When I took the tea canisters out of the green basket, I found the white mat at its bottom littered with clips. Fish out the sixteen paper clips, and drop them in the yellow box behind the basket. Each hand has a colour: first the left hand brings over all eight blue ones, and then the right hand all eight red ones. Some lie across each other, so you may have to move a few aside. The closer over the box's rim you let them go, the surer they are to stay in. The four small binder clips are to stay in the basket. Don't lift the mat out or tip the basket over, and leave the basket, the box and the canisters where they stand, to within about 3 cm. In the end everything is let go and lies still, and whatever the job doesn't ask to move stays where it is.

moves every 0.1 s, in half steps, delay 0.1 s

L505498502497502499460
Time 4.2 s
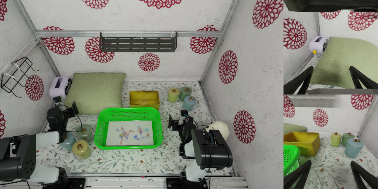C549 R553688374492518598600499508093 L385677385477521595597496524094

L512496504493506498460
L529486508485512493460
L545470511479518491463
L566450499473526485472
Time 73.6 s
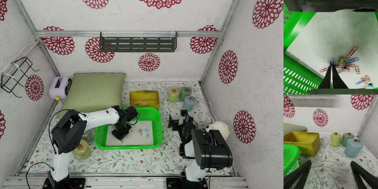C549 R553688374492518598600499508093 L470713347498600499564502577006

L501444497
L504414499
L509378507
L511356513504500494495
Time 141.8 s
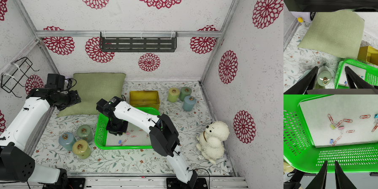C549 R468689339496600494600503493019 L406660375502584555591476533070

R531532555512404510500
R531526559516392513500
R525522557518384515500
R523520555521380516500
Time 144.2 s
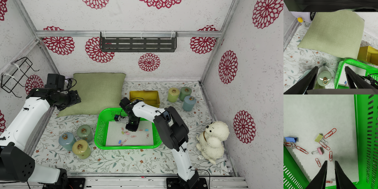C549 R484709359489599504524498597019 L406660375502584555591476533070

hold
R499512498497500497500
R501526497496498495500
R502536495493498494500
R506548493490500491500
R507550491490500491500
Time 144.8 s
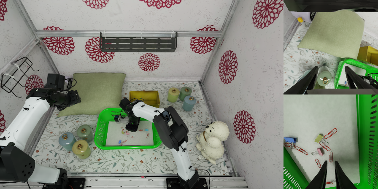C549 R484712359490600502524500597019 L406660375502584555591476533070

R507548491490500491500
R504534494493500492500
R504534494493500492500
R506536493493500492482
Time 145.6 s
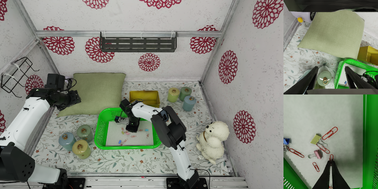C549 R484713359491600502524500597006 L406660375502584555591476533070

R506538487491498493495
R506536487491498493495
R506536487491500493495
R506536487491500493495
R506536487491498493495
R500510494497498497495
R495484498503498503495
R496462500
R494440500
R498396511
R500358523
R514342550506504504495
R536346561508508504495
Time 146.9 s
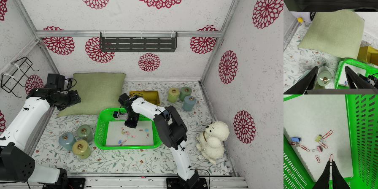C549 R482697365488599505524498597006 L406660375502584555591476533070

R557376579512512504495
R568408590514516503495
R574440600518518502495
R574456613522520502495
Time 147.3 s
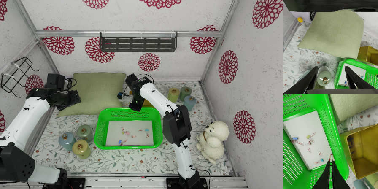C549 R491677381482597518534489593006 L406660375502584555591476533070

R572490625526520501495
R568514637530520501495
R555542629528518500495
R542558623525514499495
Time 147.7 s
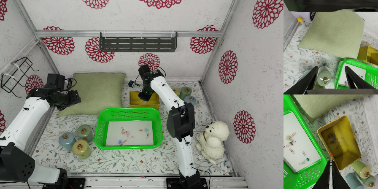C549 R504676399483594531546480587006 L406660375502584555591476533070

R524558592518510497495
R514554565511506496495
R505534541509504495514
R502518527507502495514
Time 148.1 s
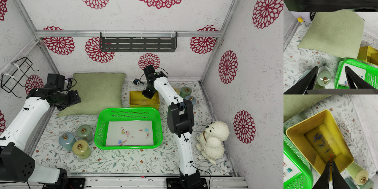C549 R508684409484592536549476584008 L406660375502584555591476533070

R501510519507502495511
R502510516505502496500
R501512515
R502512512
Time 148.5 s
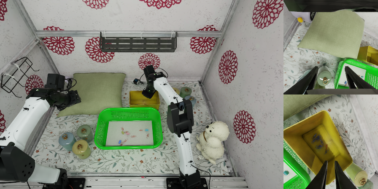C549 R508683410484591538549474583019 L406660375502584555591476533070

R502512510
R500512506
R500508504
hold
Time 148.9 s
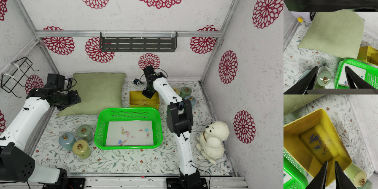C549 R508685411486591539550472582019 L406660375502584555591476533070

hold
R497496499
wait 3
R496484489498498501500
R492472479497494499500
R478448440490486497500
R464424404488476496500
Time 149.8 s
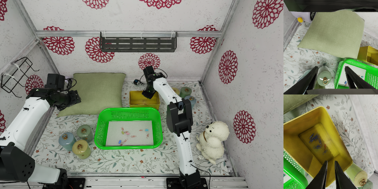C549 R508685409487593535547474584019 L406660375502584555591476533070

R445430365482464496500
R437436338479456495500
R437482331477454496500
R440530339474456493500
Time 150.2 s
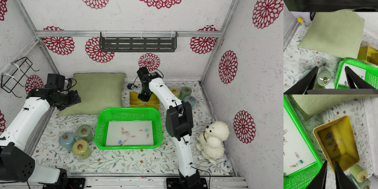C549 R498678391485595527531479593019 L406660375502584555591476533070

R449566346473458491500
R453574357476460492500
R462570363481462494500
R464558368485464499500
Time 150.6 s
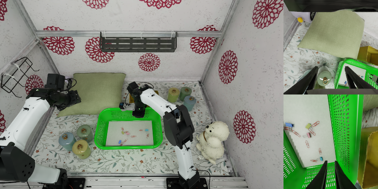C549 R492695366491599506509494599019 L406660375502584555591476533070

R467560395493474505500
R469570418496484508500
R473554457502492510500
R475532484504498511500
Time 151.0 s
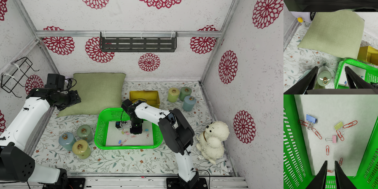C549 R489709350494600499496500600019 L406660375502584555591476533070

R475504503504502511500
R484496502502502510500
R493496492
R497496486
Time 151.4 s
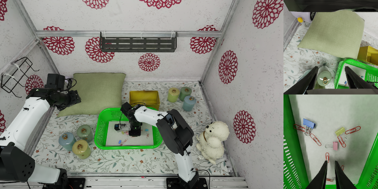C549 R486710352489599504496496600019 L406660375502584555591476533070

R501496485
R502496482
R501496485
R502494489
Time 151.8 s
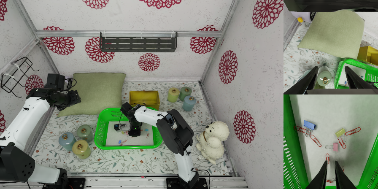C549 R486711351488599503496497600019 L406660375502584555591476533070

R501492491
R502494493
R502492495
R501494497
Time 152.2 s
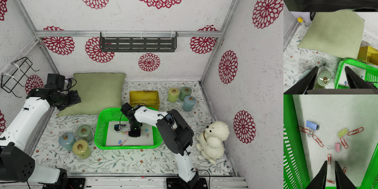C549 R486710350488599501496499600019 L406660375502584555591476533070

R500494500
hold
hold
hold
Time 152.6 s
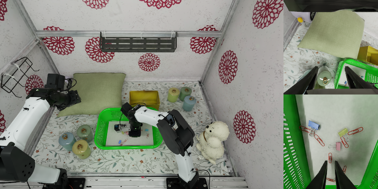C549 R486710350488599501496498600019 L406660375502584555591476533070

R502512499499498496500
R506522498496498495500
R509534496495498491500
R512546493491498488500
R514554493489498487500
R515558490488498485500
R512546493491498488500
R511536496493498492500
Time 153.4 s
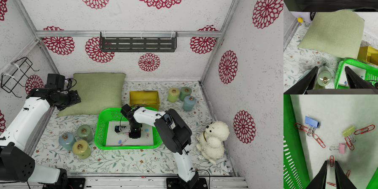C549 R487713349491600498496502600019 L406660375502584555591476533070

R511538496493498492482
R511538494492498490482
R512538491492498490494
R512538491492498490495
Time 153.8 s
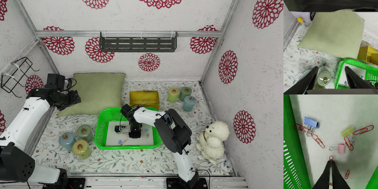C549 R487713349491600499496501600006 L406660375502584555591476533070

R512538491492498490495
R512538491492498490495
R512538491492498490495
R512538491492498490495
R512538491493498492495
R512538491493498492495
R506510498499498498495
R500484504505498502495
R500466504505498502495
R500446504
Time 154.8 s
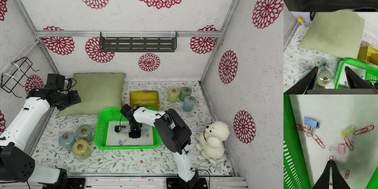C549 R487713349491600498496502600006 L406660375502584555591476533070

R500408517
R499374530506498504495
R505354558509500507495
R521352567508504505495
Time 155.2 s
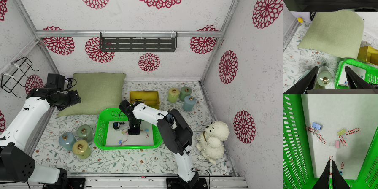C549 R485699353489599500495499600006 L406660375502584555591476533070

R541380592512514504495
R550408605515520505495
R556440616517522504495
R560458625518524502495
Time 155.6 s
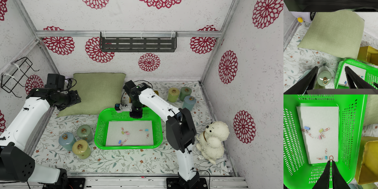C549 R490680369483598511506490599006 L406660375502584555591476533070

R563468634522526502495
R565468640527528503495
R563486645529528502495
R557504654530528501495
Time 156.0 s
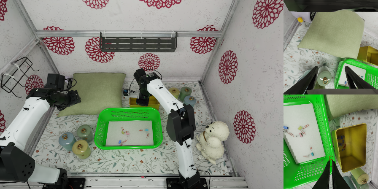C549 R500675389483596523521481596006 L406660375502584555591476533070

R548534640526524501495
R539554628526522501495
R528548598522516502495
R519534578522512502495
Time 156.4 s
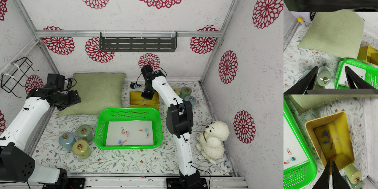C549 R506682405485594532531474591006 L406660375502584555591476533070

R512518555518508502514
R507510542513506501514
R508506533511506500511
R509506529508506499500
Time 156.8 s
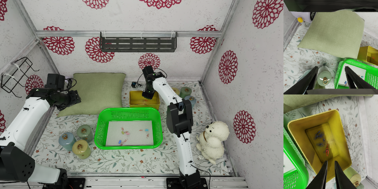C549 R506684408485592536532470590019 L406660375502584555591476533070

R510508526508506499500
R512508526507506497500
R510508522506506498500
R508508516
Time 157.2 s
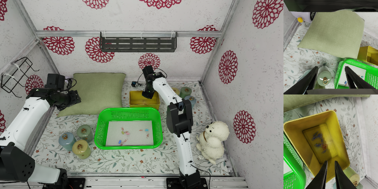C549 R507684410486591538533468589019 L406660375502584555591476533070

R504502509
R500496504
R499492503
R496490501
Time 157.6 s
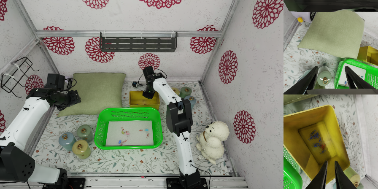C549 R508685412487591539535467588019 L406660375502584555591476533070

R496490501
R498490501
R498492501
R497494499
R499496498
hold
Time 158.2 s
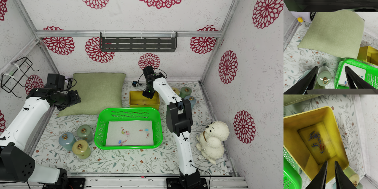C549 R508685412487591539535467588019 L406660375502584555591476533070

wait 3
R497486486498498501500
R493472477496496500500
R484450434489488498500
R475426394482480496500
R464446351473472495500
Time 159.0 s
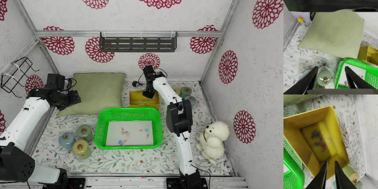C549 R508683407488593535533471590019 L406660375502584555591476533070

R453468328468464495500
R455528329466464494500
R463582339462466491500
R476618355464470490500
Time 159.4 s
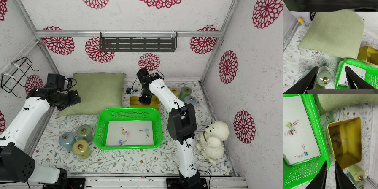C549 R500682382487597518517484597019 L406660375502584555591476533070

R481622368469474492500
R480612401485480499500
R477600427496486506500
R477568466504492509500
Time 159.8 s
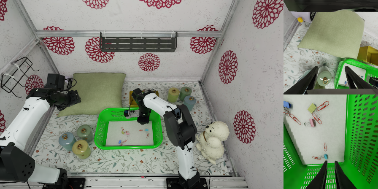C549 R500705362494600500506500600019 L406660375502584555591476533070

R476542492506496511500
R479514506508498510500
R485508501503498507500
R494508489
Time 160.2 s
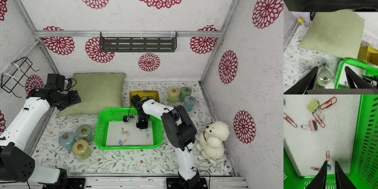C549 R497709363490599505504495600019 L406660375502584555591476533070

R498508484
R499508481
R499508481
R500506483
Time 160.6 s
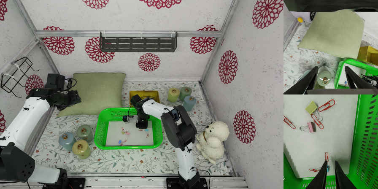C549 R497710363490599504504496600019 L406660375502584555591476533070

R500504487
R499500492
R500500496
hold
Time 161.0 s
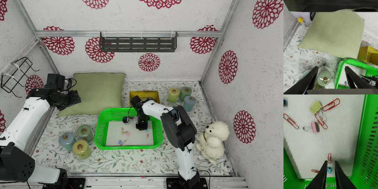C549 R497710362489599503504498600019 L406660375502584555591476533070

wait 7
R503508497499500498500
R507520495497498497500
R508530493493498494500
R509538495491498493500
R509546495491500493500
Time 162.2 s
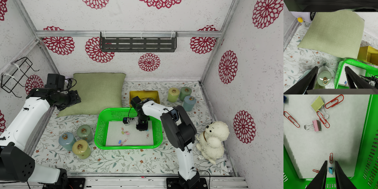C549 R497711360490600501503499600019 L406660375502584555591476533070

R510550492488500492500
R507540495491500493500
R507536495492500495500
R507538495492500495482
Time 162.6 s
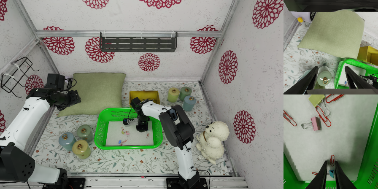C549 R498713360492600499503501600019 L406660375502584555591476533070

R507538495492500495482
R508538493491500493494
R509538490491500493495
R509538490491500493495
